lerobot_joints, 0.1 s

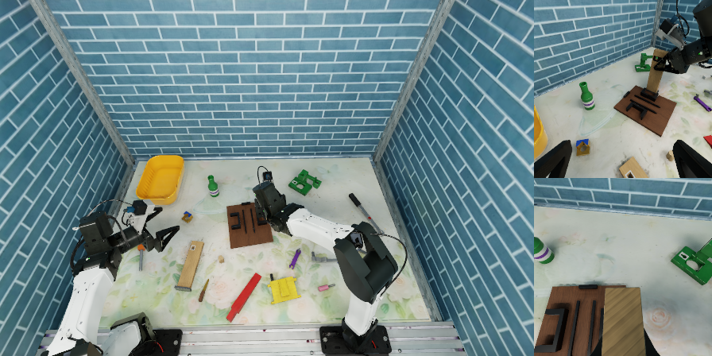R joints 39 102 69 -9 23 19, 420 -56 138, 77 12 -63, 16 -99 1, 16. L joints 18 56 35 -12 59 28, 289 248 225, 68 -68 -27, -71 -71 2, 92. Camera -126 -45 914, 64 -1 -77, -2 -100 0
{"right_j1.pos": 38.6, "right_j2.pos": 102.1, "right_j3.pos": 68.6, "right_j4.pos": -8.6, "right_j5.pos": 22.6, "right_j6.pos": 18.6, "right_grip.pos": 17, "left_j1.pos": 18.3, "left_j2.pos": 55.5, "left_j3.pos": 35.2, "left_j4.pos": -11.9, "left_j5.pos": 59.3, "left_j6.pos": 27.5, "left_grip.pos": 100}

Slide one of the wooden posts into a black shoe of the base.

{"right_j1.pos": 38.9, "right_j2.pos": 102.8, "right_j3.pos": 68.8, "right_j4.pos": -8.5, "right_j5.pos": 22.4, "right_j6.pos": 20.0, "right_grip.pos": 0, "left_j1.pos": 18.3, "left_j2.pos": 55.5, "left_j3.pos": 35.2, "left_j4.pos": -11.9, "left_j5.pos": 59.3, "left_j6.pos": 27.5, "left_grip.pos": 100}
